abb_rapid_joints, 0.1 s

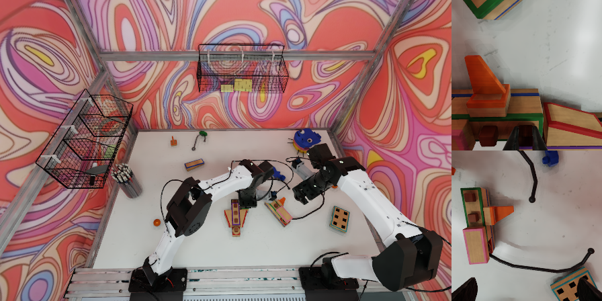R joints 13 78 69 -69 0 -18, 263 -244 166, 22 6 -97, 51 -86 6, 91. L joints -51 124 102 -68 -1 39, 265 -22 62, 1 0 -100, -100 0 -1, 13. Camera -116 69 891, 63 -1 -78, -1 -100 0
T_ROB_R: MoveAbsJ [12.6,77.7,69.4,-68.6,0.0,-18.0], vmax, fine, tool0;
T_ROB_R: g_MoveTo 90.9;
T_ROB_L: MoveAbsJ [-51.4,124.3,102.3,-67.8,-0.9,38.7], vmax, fine, tool0;
T_ROB_L: g_MoveTo 13.1;

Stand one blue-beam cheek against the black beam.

T_ROB_L: MoveAbsJ [-51.8,124.2,102.6,-67.8,-0.3,38.6], vmax, fine, tool0;
T_ROB_L: g_MoveTo 0.0;
